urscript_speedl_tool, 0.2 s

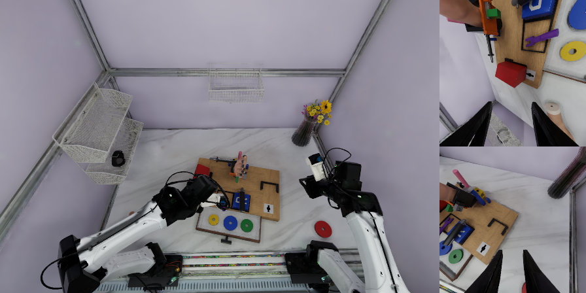R 347 664 378, -23 70 67, 95 0 33, 30. L -71 687 340, 9 76 65, -14 65 -75, 62. Camera 883, 1 77 63, 100 -1 0

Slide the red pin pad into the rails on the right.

speedl(in_tool([0.000, 0.000, 0.000, 0.00, 0.00, 0.00]), a=5) # right
rq_move(175) # right
speedl(in_tool([-0.043, -0.010, 0.015, 0.05, 0.05, -0.71]), a=5) # left
rq_move(83) # left
